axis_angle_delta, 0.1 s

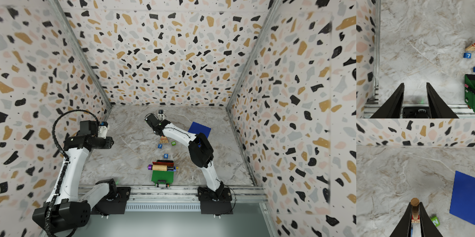R 412 31 145, 72 -5 -69, -2 -100 5, 14. L 233 334 198, 48 -1 -87, 1 -100 1, 43. Camera -133 -52 872, 64 -3 -76, 0 -100 4

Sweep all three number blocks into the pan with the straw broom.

right position: 0.5 0.7 1.9; rotation: 0.69 -0.71 -0.12 4.3; gripper: 0.0
left position: 0.0 0.0 0.0; rotation: -0.39 -0.12 -0.91 0.1; gripper: 4.4
